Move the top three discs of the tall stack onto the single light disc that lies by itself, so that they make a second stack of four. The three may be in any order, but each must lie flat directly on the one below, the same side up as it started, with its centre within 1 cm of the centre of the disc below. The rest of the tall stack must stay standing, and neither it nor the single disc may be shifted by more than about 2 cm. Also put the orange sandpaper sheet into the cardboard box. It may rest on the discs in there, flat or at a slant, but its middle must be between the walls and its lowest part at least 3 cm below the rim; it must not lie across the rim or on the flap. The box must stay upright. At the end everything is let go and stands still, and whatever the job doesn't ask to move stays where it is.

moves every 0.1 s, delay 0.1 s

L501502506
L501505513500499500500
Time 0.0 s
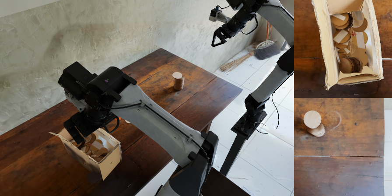C543 R582628480470589534571497570095 L458630355464587533569500572095

L503511531501496501500
L502517546502493502500
L500525562503489504500
L496529570504483506500
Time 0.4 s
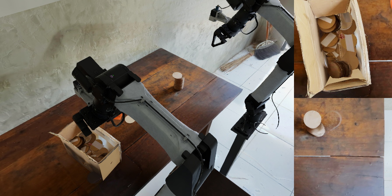C543 R582628480470589534571497570095 L463635368466588534571500571095

L493533573506479508500
L491534573508476510500
L490536570509474511500
L490537570510474511500
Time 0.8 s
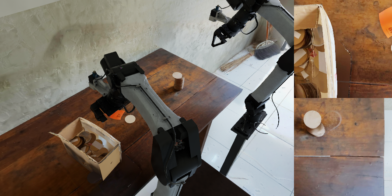C543 R582628480470589534571497570095 L466649391458586529561503579095

L490540569510475511500
L491543567510476511500
L492544565510478511500
L493540566511480511500
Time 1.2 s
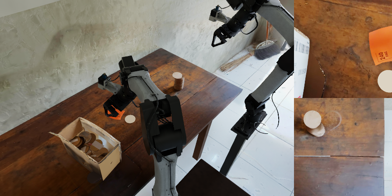C543 R582628480470589534571497570095 L467668412448582522546506589095

L493534561511485509500
L494531555509488508500
L494521539507492506500
L495513528505494505500
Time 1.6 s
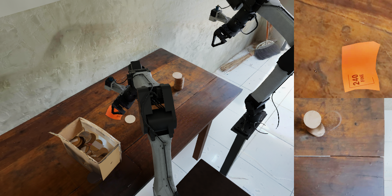C543 R582628480470589534571497570095 L468682429442579521537503593095

L495503515504495504500
L495497509503496504500
L496496505502497504500
L497498503501498503500
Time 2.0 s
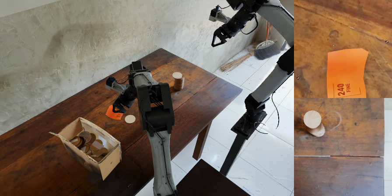C543 R582628480470589534571497570095 L467683432440577521534500594095

L497499503500498503500
L497499503500498503500
L498500502
hold
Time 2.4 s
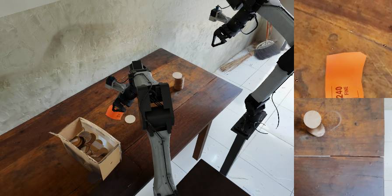C543 R582628480470589534571497570095 L467683433438576521533500594095

hold
hold
hold
hold
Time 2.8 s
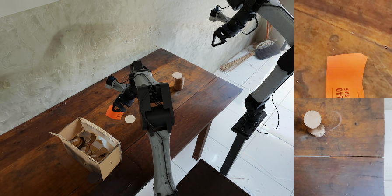C543 R582628480470589534571497570095 L467683433438575521532501595095

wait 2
L496505501
L493509503
L487522506
L483532510501502500500
L483537509
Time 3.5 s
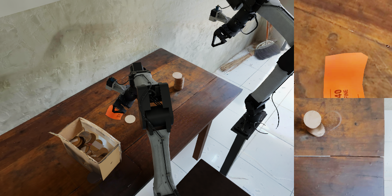C543 R582628480470589534571497570095 L466688435438576520532502595095

L485538505
L491534502
L495528503
L496521503
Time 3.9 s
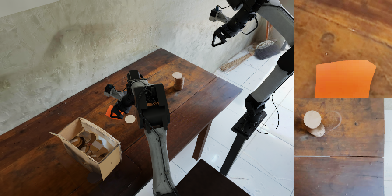C543 R582628480470589534571497570095 L463698436437575520532502595095

L496517501
L497514499
L497513498
L497512497
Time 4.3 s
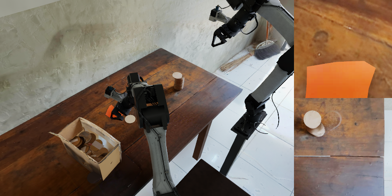C543 R582628480470589534571497570095 L462701437436574522533500595095

L498511496499502498500
L498510495498502498500
L498510495498501498500
L498509495498501498500
